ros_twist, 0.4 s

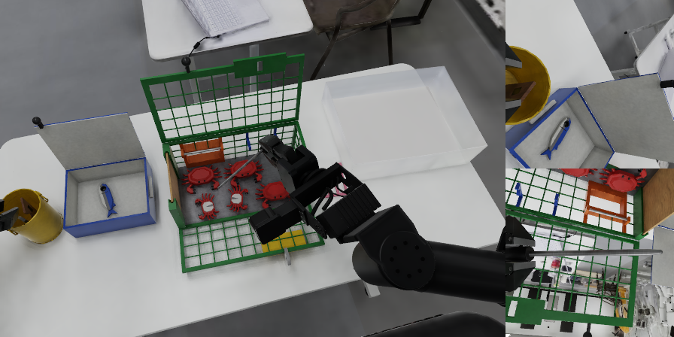R 509 -60 248, 88 31 -36, 31 19 93, 15. L 553 486 141, 60 -43 -67, -62 -78 -6, 32. Camera 153 62 863, 46 -11 -88, -24 -97 0

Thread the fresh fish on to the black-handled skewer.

right_twist: {linear: {x: 0.000, y: 0.000, z: 0.000}, angular: {x: 0.00, y: 0.00, z: 0.00}}
right_gripper: {position: 0.000}
left_twist: {linear: {x: -0.001, y: -0.059, z: 0.079}, angular: {x: -0.01, y: 0.12, z: 0.33}}
left_gripper: {position: 0.042}
